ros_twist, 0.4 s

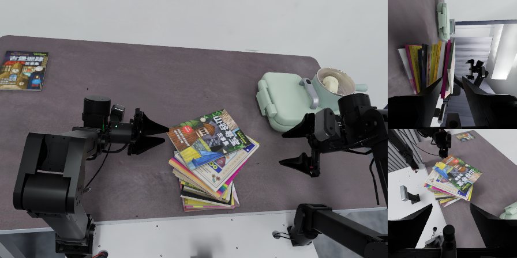R 141 -198 254, 29 64 -71, 91 -41 0, 87. L 243 96 176, 1 -99 -10, 1 -10 99, 45. Camera -251 201 839, 60 -23 -77, -14 -97 18

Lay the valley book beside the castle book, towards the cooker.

right_twist: {linear: {x: 0.000, y: 0.000, z: 0.000}, angular: {x: 0.00, y: 0.00, z: 0.00}}
right_gripper: {position: 0.088}
left_twist: {linear: {x: -0.002, y: -0.055, z: 0.000}, angular: {x: 0.00, y: 0.01, z: 0.00}}
left_gripper: {position: 0.045}
